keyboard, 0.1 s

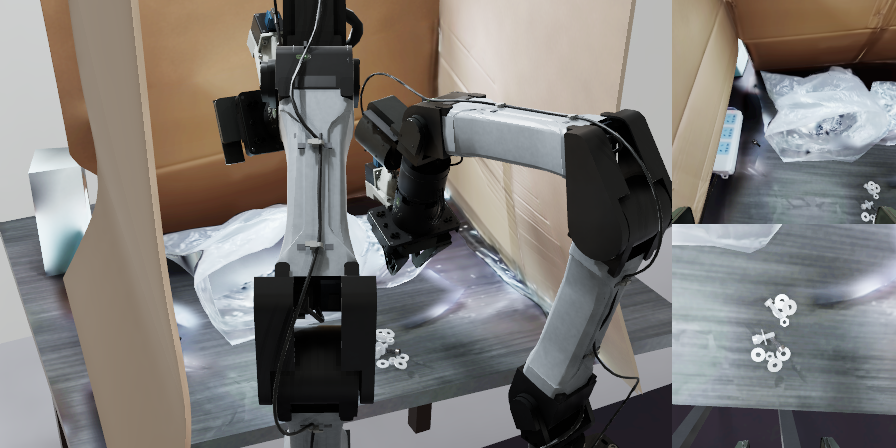R 90 673 1091, -8 94 32, 90 -6 42, 35. L -76 447 998, -33 56 76, 92 1 39, 92. Camera 844, 0 49 87, 100 0 0

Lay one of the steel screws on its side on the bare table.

R> a1 f18 w2 k4 l2 x5 L> d1 r3 w1
